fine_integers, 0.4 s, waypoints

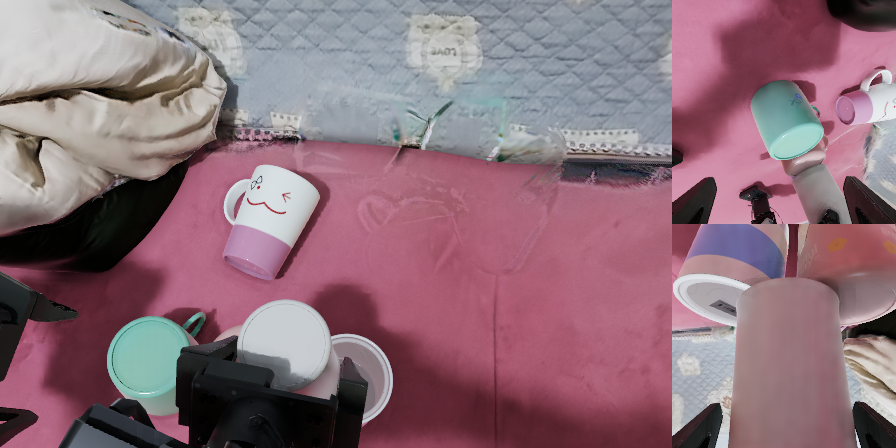R 211 27 197, 70 -9 -70, 10 99 -3, 92. L 192 233 180, 21 -40 -89, 90 -27 33, 91. Camera 108 -23 744, 38 4 -92, 9 -100 0
21069,2688,19743,1013,23523,-830,9156,19205,23315,17988,21849,15384,-891,9143

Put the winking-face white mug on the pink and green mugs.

18781,3576,22070,1076,23560,-514,9220,24140,18565,18454,24755,11246,671,8340
